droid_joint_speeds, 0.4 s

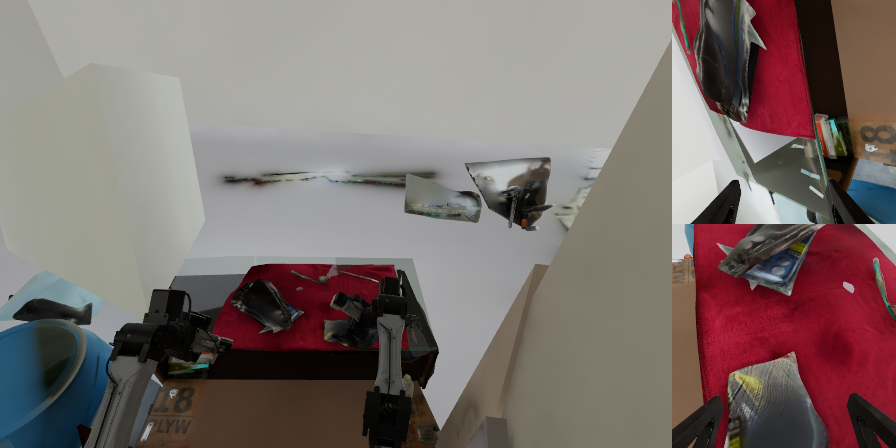R joints 1 132 142 -80 -51 -75, 488 -93 259, 20 79 -59, 98 -16 13, 95. L joints 6 82 104 -75 7 103, 330 243 345, 60 -6 -80, -79 15 -60, 62. Camera -128 -174 1103, 78 12 -61, 15 -99 0

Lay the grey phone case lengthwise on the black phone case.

[0.01, 0.04, 0.04, -0.01, -0.01, -0.02, 0.00, 0.01, 0.00, 0.01, 0.00, 0.01, 0.00, 0.35]
